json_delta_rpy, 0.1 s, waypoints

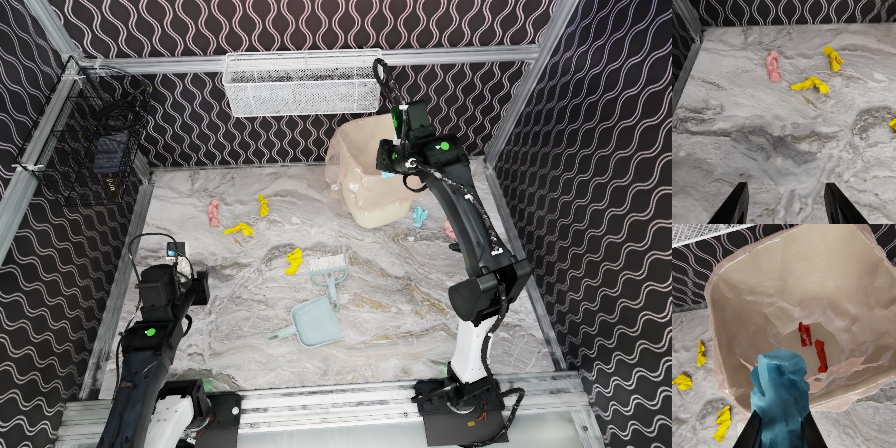R 466 -166 318, 66 14 -74, -5 -97 -23, 21. L 278 302 163, 81 0 -58, 0 -100 0, 51. Camera -137 -6 974, 55 -3 -83, -6 -100 0

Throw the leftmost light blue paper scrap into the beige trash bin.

{"right": {"position": {"x": 70.5, "y": -5.8, "z": 8.7}, "rotation": {"roll": -5.9, "pitch": -11.1, "yaw": 8.0}, "grip": 0.21}, "left": {"position": {"x": -0.4, "y": -0.5, "z": -0.4}, "rotation": {"roll": -0.1, "pitch": 0.1, "yaw": 0.1}}}
